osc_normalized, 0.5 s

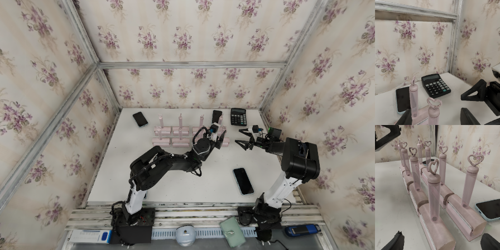R 387 -264 137, 46 88 -13, 89 -46 1, 81. L 363 -132 231, 80 -60 8, -60 -80 4, 50. Camera -133 56 875, 63 -2 -77, -2 -100 1

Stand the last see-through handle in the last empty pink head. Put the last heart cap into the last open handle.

[-0.038, -0.072, 0.031, -0.005, 0.006, 0.007, -0.74, -0.001, -0.003, 0.004, 0.000, 0.000, 0.000, -0.08]
